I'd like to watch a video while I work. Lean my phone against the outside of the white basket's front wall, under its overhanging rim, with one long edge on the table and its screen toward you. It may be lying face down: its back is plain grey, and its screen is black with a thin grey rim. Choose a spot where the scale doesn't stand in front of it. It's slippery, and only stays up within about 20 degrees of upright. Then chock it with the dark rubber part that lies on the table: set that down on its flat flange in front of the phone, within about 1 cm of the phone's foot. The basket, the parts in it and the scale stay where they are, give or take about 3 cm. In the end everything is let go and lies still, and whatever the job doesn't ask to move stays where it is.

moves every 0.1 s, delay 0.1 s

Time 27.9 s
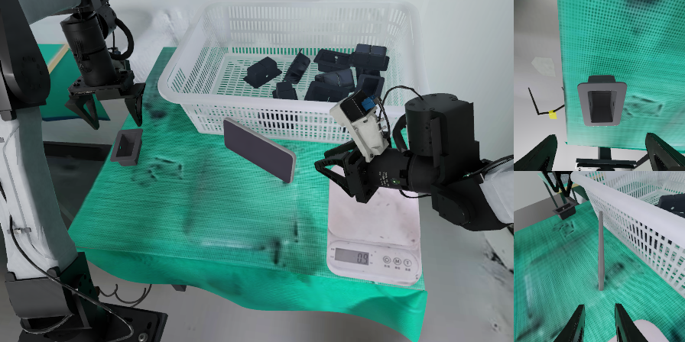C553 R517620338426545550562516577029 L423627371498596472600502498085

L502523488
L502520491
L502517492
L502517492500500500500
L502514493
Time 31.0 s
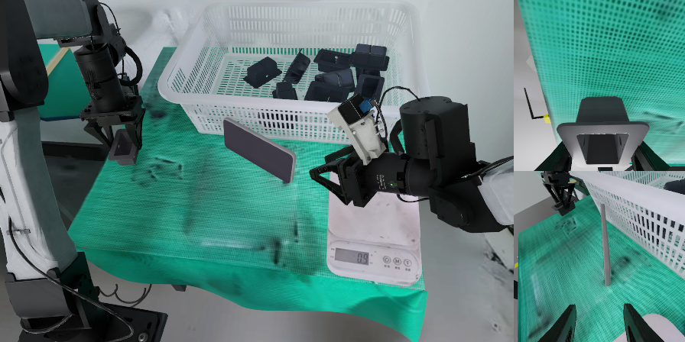C553 R514623333426550544563530572050 L423634367498596471600502498053

R461480498468513516512 L521464502516494485490
R460475502467516516517 L530469491518493478490
R459476503465518515512 L535476483517493473490
R459476505464520514516 L538480477516494470490
R460477506463522513512 L538480476516494468490
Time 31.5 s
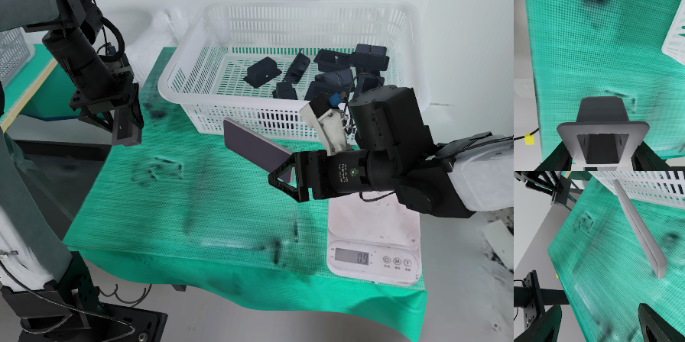C553 R501616330424556533565562545075 L432621366516599497599484500053

R461481507463523512514 L539479473516496468490
R461483508462524511509 L539478472517499467490
R461483509463524510500 L539479469517501467490
R461481510463525510500 L539479466518503467490
R462481510464525510500 L538481462517506468490
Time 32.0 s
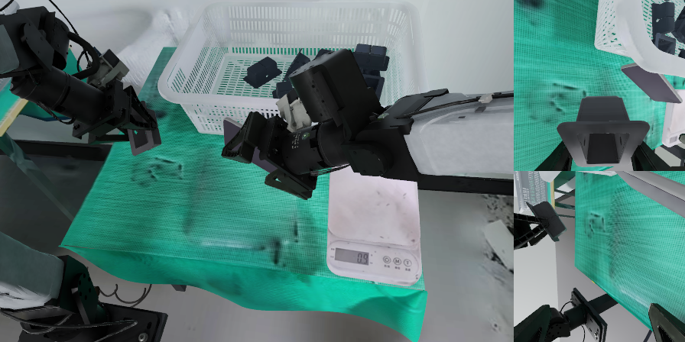C553 R486608331425561525562578494091 L444613355547584526588453492053

R463482509464526509500 L537482460517508468490
R465484507465525508500 L534486459517509469490
R466485506466524508500 L532488458516511471490
R472489505472520507500 L526491464511510476490
R477493505478516505500 L520493472507509480490
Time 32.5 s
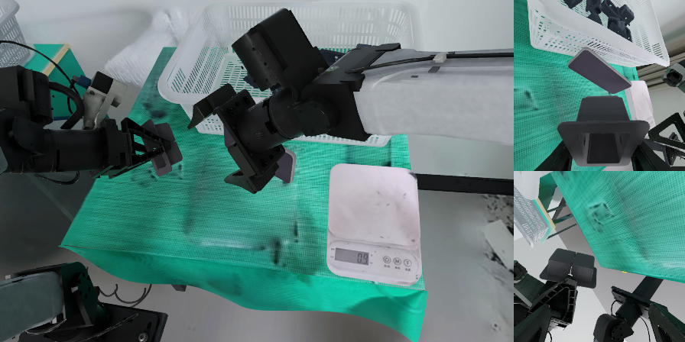C553 R473599333426564518544568442091 L457608338574552543567434465053

R485498504485510503500 L512495484502507485490
R488501503492506502500 L507497490499505489490
R491503502495503501500 L504497496498503493490
R491503502497502500500 L503499497498502494490
R492503502 L502499498498502495490
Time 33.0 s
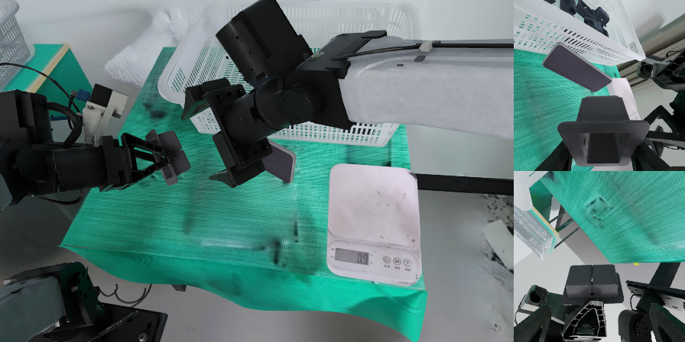C553 R472598333426565518537562431091 L459607334579544541560431460053

R491503502 L502499498498502495490
R494503502 L502500498498502496490
R497502502 L502501499498501498490
L501501499
hold
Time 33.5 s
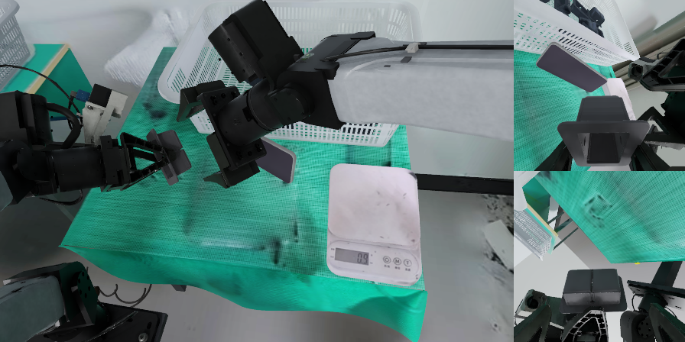C553 R469599334426565517537561430091 L460606334582541540556428459053

hold
hold
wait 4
R497500500
R493500501500499501500
R488502502
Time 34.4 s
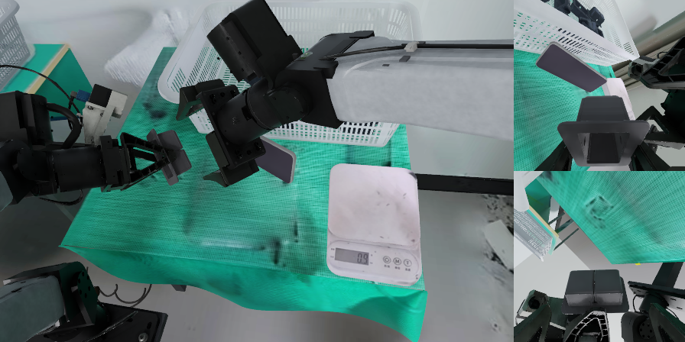C553 R469599334426565517537561430091 L460606334582541540556428459053

R484504502
R484507502
R484508502
R486509504
R485509505
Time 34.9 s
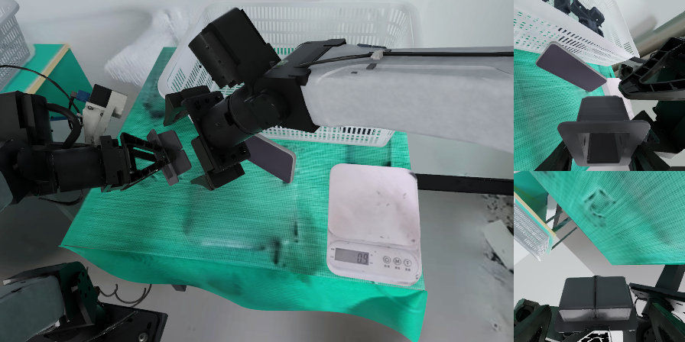C553 R463602335426565516538560430091 L460606334582541540556428460053

R488507505
R491505504
R495501503
R497497502
R497496501
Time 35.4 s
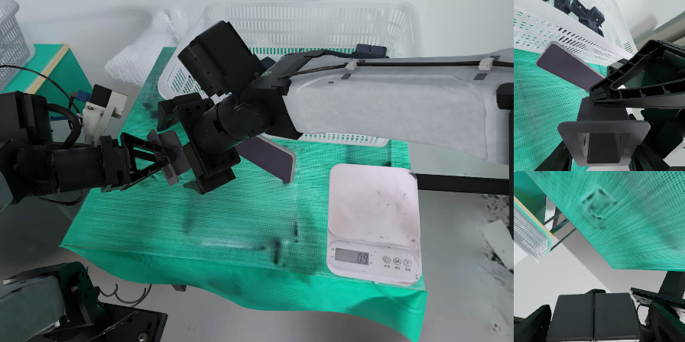C553 R460605336426566516538560430091 L460606334582541540556428460053

R497497501
R498498501500500502462
R499499500500500501462
R500501500500500501482
R501501500500500500488
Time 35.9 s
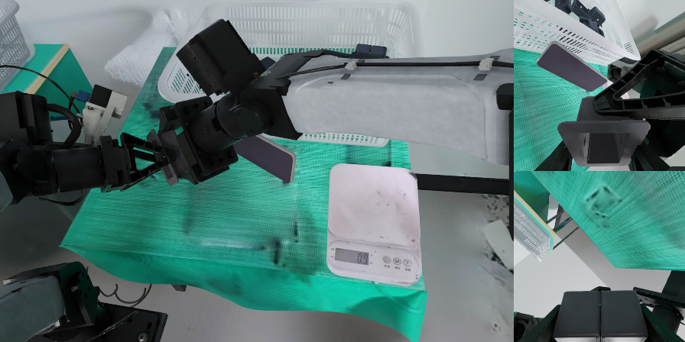C553 R459604336425564517537561430066 L459606334582542540556428460053

R501501500499500500488
R501501499500500500488
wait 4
L500500500501500500525
L500500500501500499525
R502502499 L500500500500500499516
R502502498
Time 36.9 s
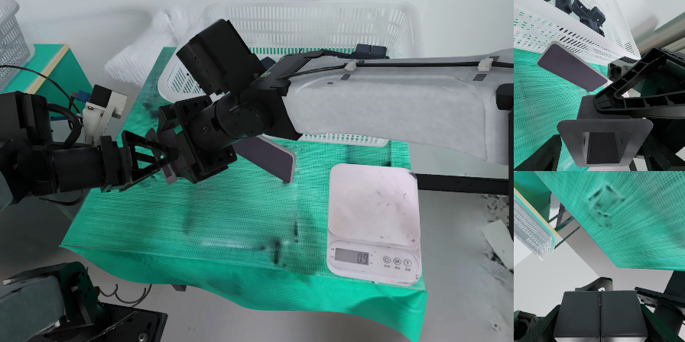C553 R459604337425563517536562430066 L459606334582542540557428460077

R502502499
R502502499
R501501499 L498499499
L496498498
R503504498503500497490 L491496496
R506507498506501494490 L488492495503502501500
R512515497513502486490 L486485498507503502500
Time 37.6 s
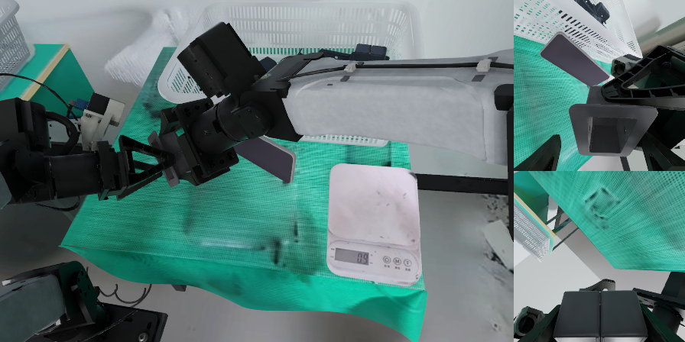C553 R460607336427566518538560430066 L457609330582544537556423470078

R517516497520502480490 L485478502513504503500
R522515500526502475490 L484477503515504504500
R526510506530501472490 L485479504515504504500
R529503511532501471490 L485479508513505509500
R531501514532501469490 L485478512511507513500
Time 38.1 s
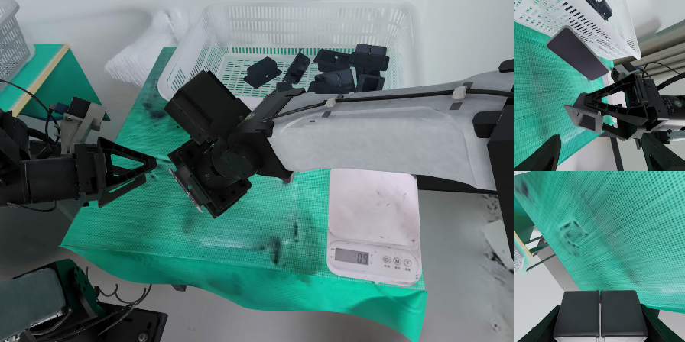C553 R466620332451580534558559444066 L452605329582544536555422470078

R532499514531500468490 L482478518508507520500
R532498514531500467490 L480481522503506525500
R532498513530499465490 L479480523500504529500
R532500512529499464490 L478480522498502531500
R529501512528498463490 L476477522497498531500
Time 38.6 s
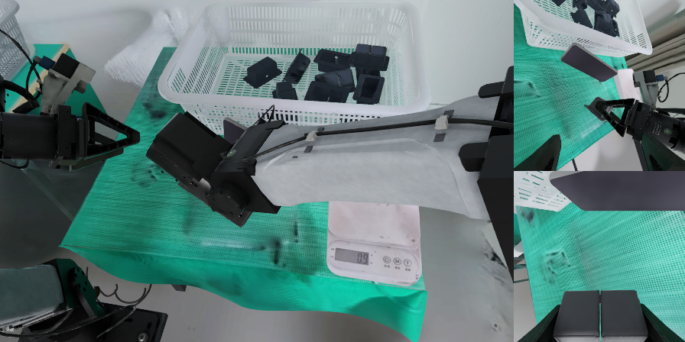C553 R474623332478579558579549464066 L446596336573560533569438462078

R528505511527498461490 L475475522496495531500
R525506510527499460490 L473471523498493531500
R522505509528499460490 L472468523499491531500
R518504510526500464490 L472465522502488529500
R516505511524500467490 L472464520503487528500
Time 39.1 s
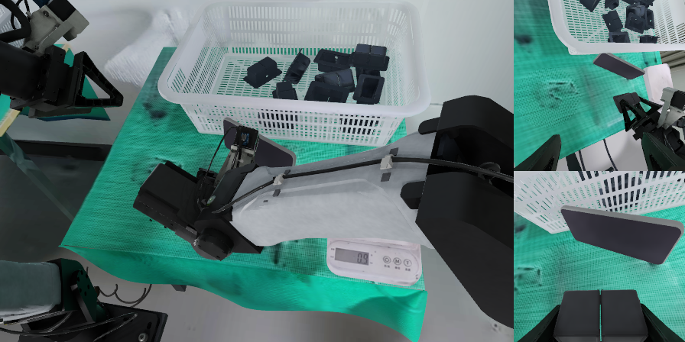C553 R481626334507557582597516481066 L439583345543584534588468466078

R514512512518501475490 L476470514503488522500
R514518511512502481490 L479476511503489518500
R512519509507502486490 L485486506501492512500
R510517508505502490490 L489491504501495508500
R508510506504502493490 L492494502501497505500
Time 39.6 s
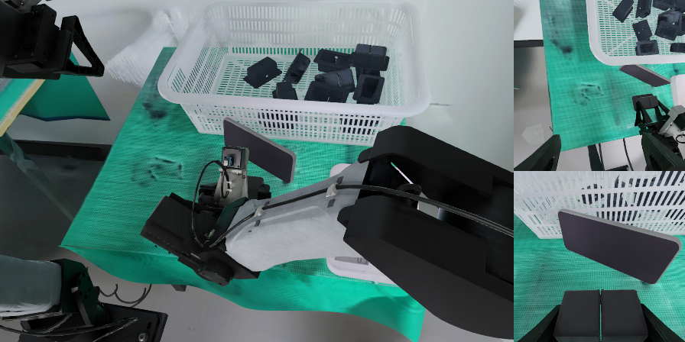C553 R482632337514544589599502483066 L434576349524589539595485474078

R507505504503502495490 L494493501501498504500
R506503503502502496490 L495493501501498504500
R506503503502502496490 L496493501501499503500
R506503504502502497490 L497494502502499503500
R506503503502502497490 L499496501
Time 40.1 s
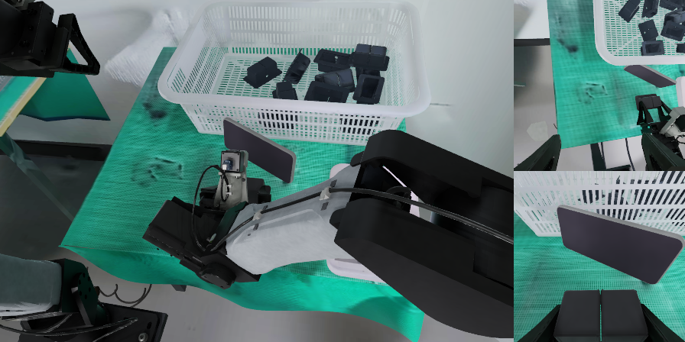C553 R483634337515542589599500483066 L433575349521589540596488475078

R505503503502502497490
R504502503502502498490
R503501503
R501499503
R501498502
